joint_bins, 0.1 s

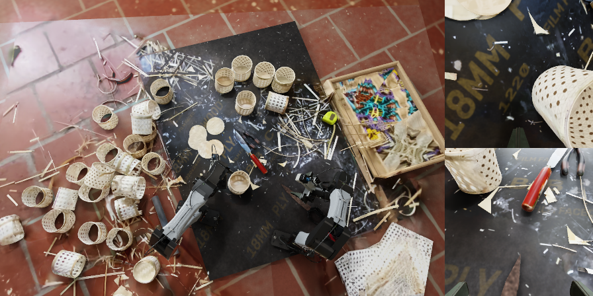R joints -16 89 52 -63 -51 -98, 246 -163 110, 11 78 -61, 98 -18 -6, 82. L joints -19 49 43 -64 -2 -34, 169 178 126, 34 -8 -94, 24 -96 17, 0. Camera -30 97 1423, 25 8 -96, 29 -96 0

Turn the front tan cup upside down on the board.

139 132 128 130 124 126 228 142 132 123 131 142 140 0
